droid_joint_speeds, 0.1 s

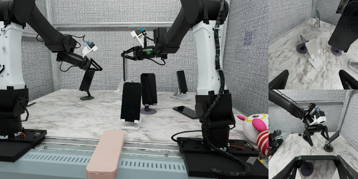R joints 20 104 70 20 -66 -12, 375 0 264, 5 99 -10, 100 -5 0, 73. L joints -3 98 65 -12 54 32, 409 149 190, 37 -83 -41, -89 -45 10, 98. Camera -438 -124 276, 97 10 -22, 10 -100 0

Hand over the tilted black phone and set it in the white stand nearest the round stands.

[0.00, 0.04, 0.07, -0.02, -0.02, 0.03, 0.36, -0.21, 0.11, 0.03, 0.02, 0.40, 0.15, 0.00]
